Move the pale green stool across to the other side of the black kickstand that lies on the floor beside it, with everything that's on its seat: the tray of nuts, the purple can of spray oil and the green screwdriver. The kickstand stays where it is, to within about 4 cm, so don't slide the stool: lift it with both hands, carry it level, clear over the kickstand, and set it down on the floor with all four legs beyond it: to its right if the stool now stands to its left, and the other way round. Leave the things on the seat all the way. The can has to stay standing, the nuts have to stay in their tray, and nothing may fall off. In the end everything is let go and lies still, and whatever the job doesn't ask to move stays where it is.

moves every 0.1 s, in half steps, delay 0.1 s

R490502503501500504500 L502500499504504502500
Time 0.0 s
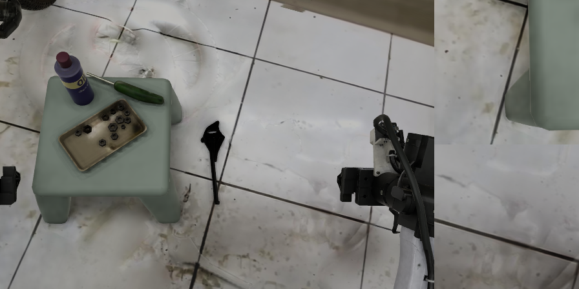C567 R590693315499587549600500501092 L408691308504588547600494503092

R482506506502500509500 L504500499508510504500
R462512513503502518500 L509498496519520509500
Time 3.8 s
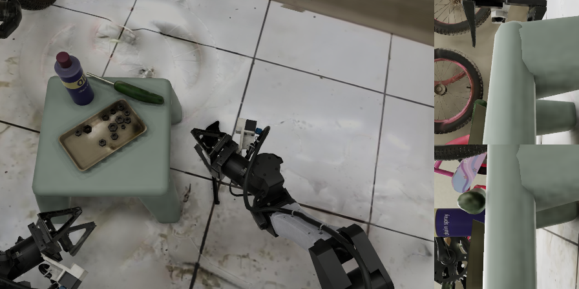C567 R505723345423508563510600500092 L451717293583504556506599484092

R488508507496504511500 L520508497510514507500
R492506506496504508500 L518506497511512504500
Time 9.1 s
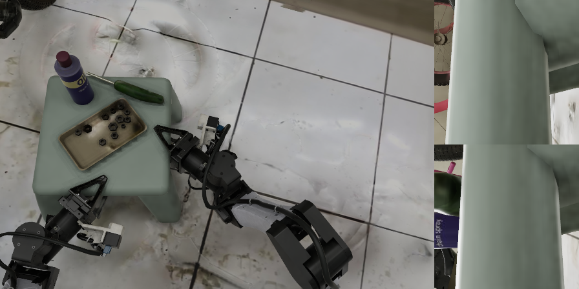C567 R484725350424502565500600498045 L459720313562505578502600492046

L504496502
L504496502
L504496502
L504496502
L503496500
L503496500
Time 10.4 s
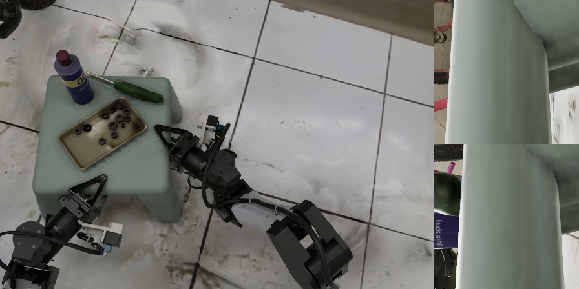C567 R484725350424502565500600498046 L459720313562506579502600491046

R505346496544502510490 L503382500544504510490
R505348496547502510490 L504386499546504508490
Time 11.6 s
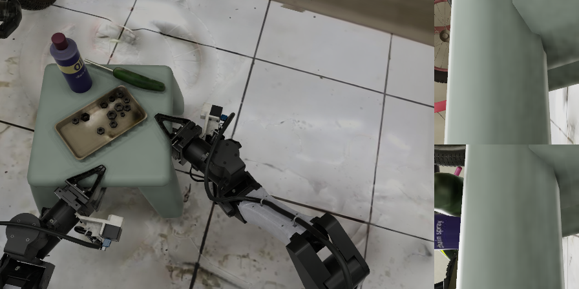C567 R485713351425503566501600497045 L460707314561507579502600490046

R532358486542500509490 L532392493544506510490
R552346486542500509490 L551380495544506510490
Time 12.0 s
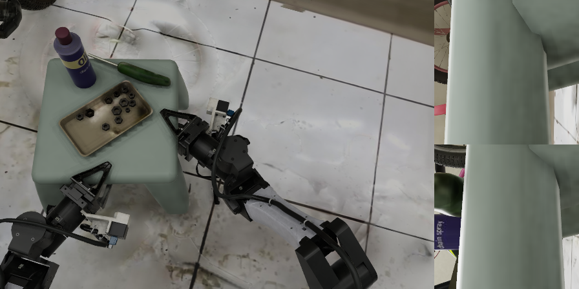C567 R488708352425502566501600499045 L464704315560505580502600492046

R576396489534502509490 L573420498537510510490
R592408490532502506490 L588430502533510508490
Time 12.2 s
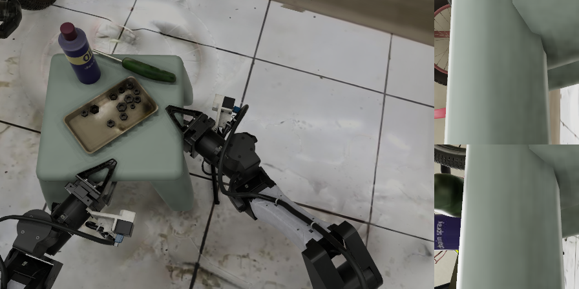C567 R493705353425500566501600500045 L468701316560504580502600493046

R598412488530502507490 L594432500533510508490
R598410488532502506490 L594432500535510507490
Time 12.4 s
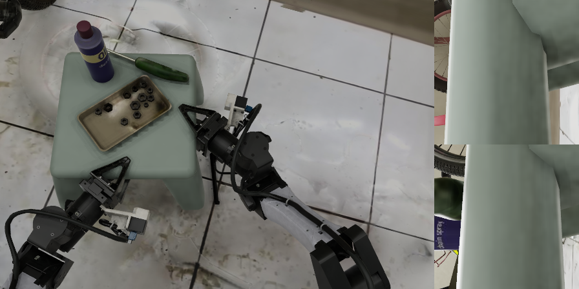C567 R500706354426501567501600500045 L475701317561505579502600492046

R601410488532502506490 L596432499536510508490
R573408484533502508490 L571430495536510508490
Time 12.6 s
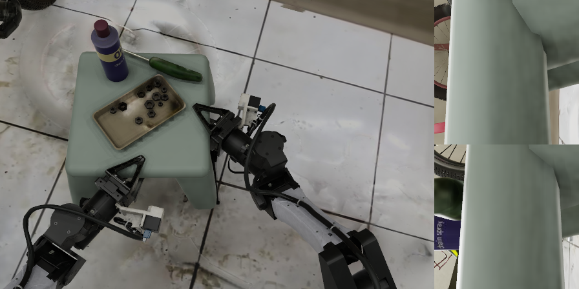C567 R507706355426501568501600499045 L482701318562505579502600492046

R573410484530502507490 L571432495534508509490
R581414485530502507490 L579432496533510508490
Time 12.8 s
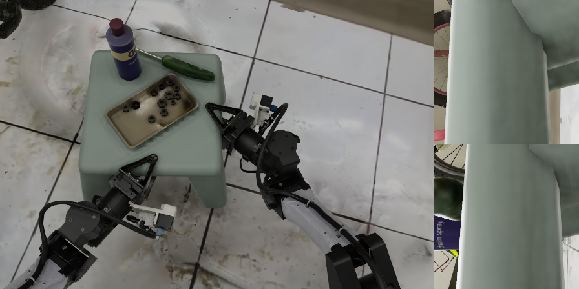C567 R512706355427501568501600499045 L486701319562505578502600492046

R598414488529502506490 L596434499533510508490
R574414485529502506490 L571434495533510508490
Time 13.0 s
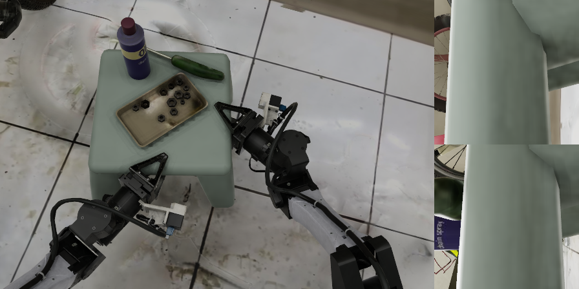C567 R519706356427501568501600499045 L493701320563505578502600492046

R573416484529500506490 L570436493532508506490
R581418485529502506490 L578438495532510506490
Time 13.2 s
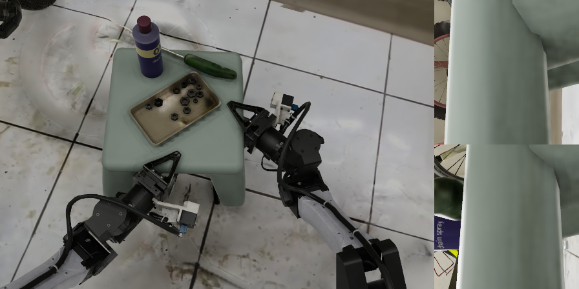C567 R524706357427501569501600499045 L498701321563505578501600492046

R597422486526502505490 L595438497531510505490
R573420484526502505490 L571438495531510505490
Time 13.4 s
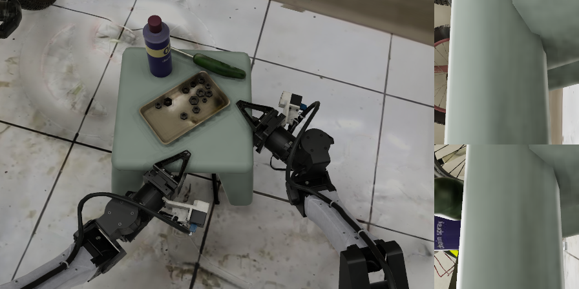C567 R530706358428501569501600499045 L504701321563505577501600492046

R571420482525502504490 L570438493531510505490
R578422485525502504490 L578440495528510504490
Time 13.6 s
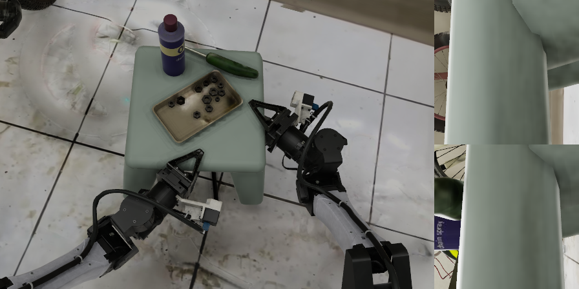C567 R536706358428501569501600499045 L510701322564505577501600492046

R595424487522502503490 L593440498528510504490
R570426483522500503490 L570440493527508503490
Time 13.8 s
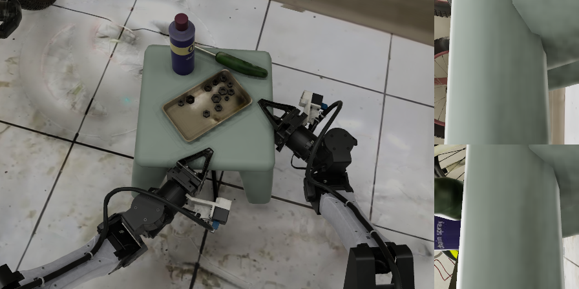C567 R542706359429501570501600500045 L516701323564505576501600493046

R568430485522500503490 L568442495525508504490
R573434488520500503490 L575446497522508503490
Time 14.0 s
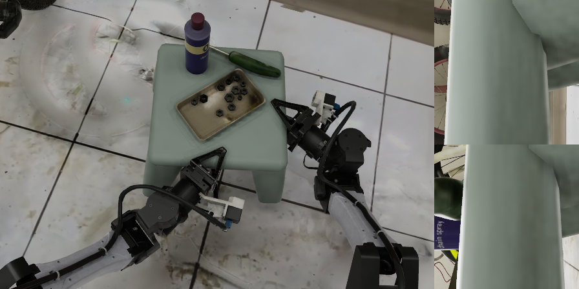C567 R548706359429500570500600500045 L521701324565505576501600493046

R590440494518500501490 L590448501521508502490
R561440492518498501490 L564450500521506502490
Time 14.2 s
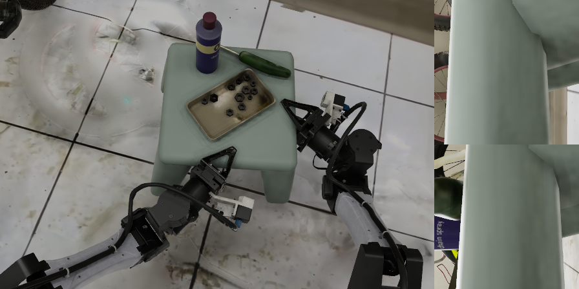C567 R555705359430500571500600500045 L527700324566505575500600493046

R558444497517496503490 L561452502521504502490
R563446501516496501490 L569454506518504501490
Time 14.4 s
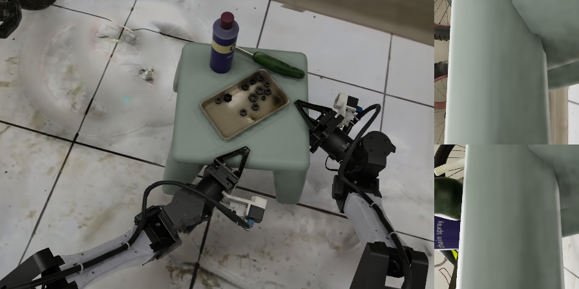C567 R561706359431500572500600499045 L533701324567505574500600493046

R581446505516498501490 L586454509517504500490
R557442500517496500490 L561452505519502499490
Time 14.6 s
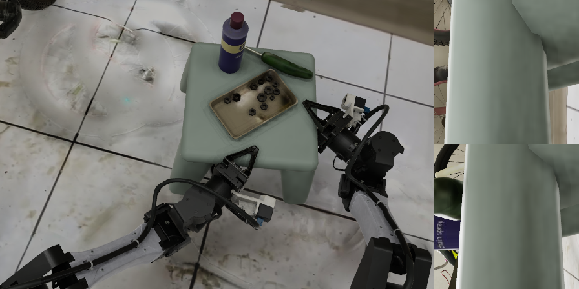C567 R565706360431500573499600499045 L537701325567506574500600492046

R554440500516494498490 L561450505519502499490
R561438502516494498490 L570448503519502499490
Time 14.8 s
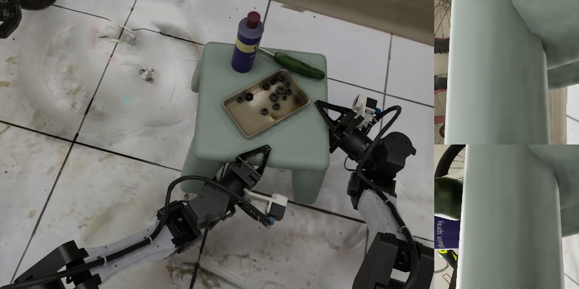C567 R572707360432500573499600498045 L544702326568507573499600491046

R580438503516496498490 L585448507518504497490
R556442498514496499490 L562452504518504497490
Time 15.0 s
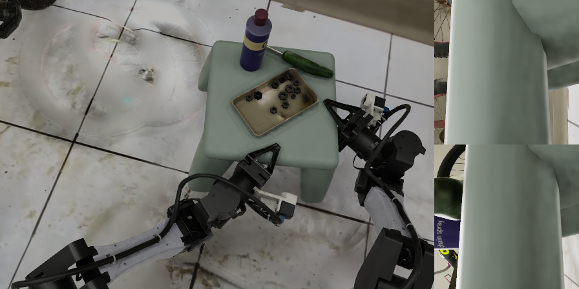C567 R578707361432500573499600499045 L550701327568507573499600492046

R554442500513496498490 L562452504518504497490
R563440501513496498490 L571450505515504497490
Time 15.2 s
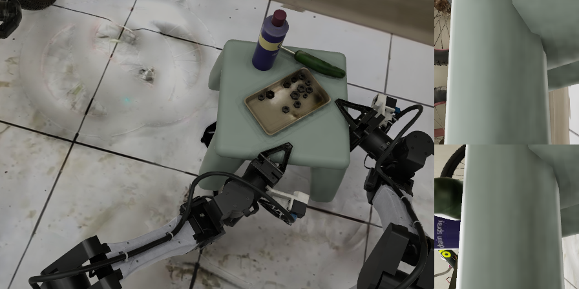C567 R584707362433500574498600499045 L555702328569507572499600492046

R580440503512496496490 L586450506515504497490
R553446498512494496490 L561454502515504497490
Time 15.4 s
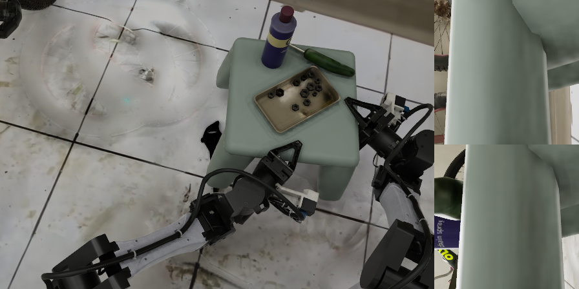C567 R588706362433500574498600499045 L560701328569507572499600492046

R553448498512494496490 L560458500514502495490
R562450499512494496490 L568460502514504495490
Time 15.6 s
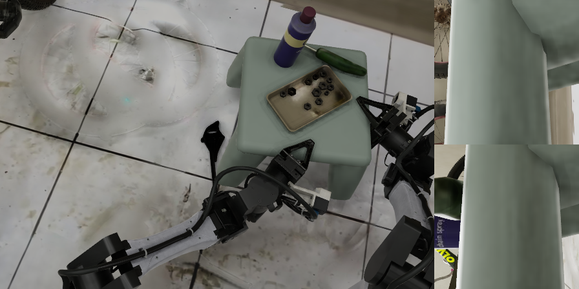C567 R596706363434500575498600499045 L567701329570507572498600492046

R572452499511496494490 L577462503514504495490
R569458499511496494490 L575468504512504493490
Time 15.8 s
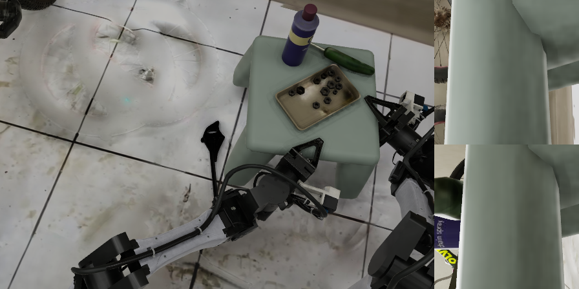C567 R601707364434499575498600499045 L573701330570507571498600492046

R564464500511496494490 L571474505512504493490
R549476499511494494490 L554486502512504493490
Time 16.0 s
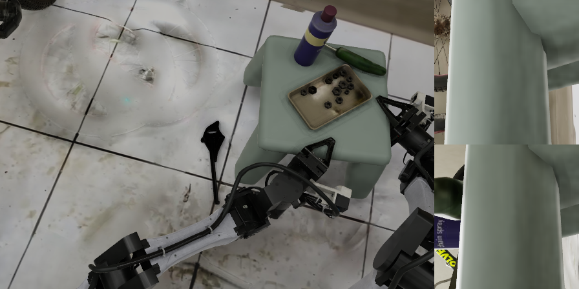C567 R608707365435499576498600499045 L579702331570507571498600492046

R530486497509494496490 L539496499512502493490
R512496496508494494490 L520504497511502494490
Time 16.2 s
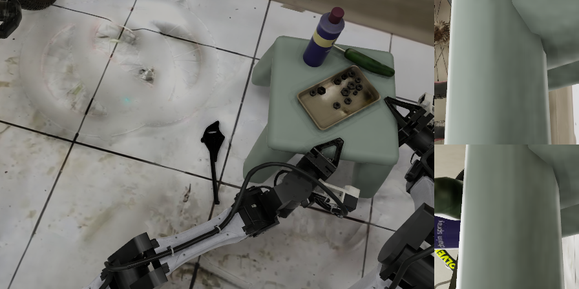C567 R612709365435499576498600500045 L583703332571507570498600493046

R504500495508494494490 L510510497511502494490
R499502496509494496490 L506514498511502494490
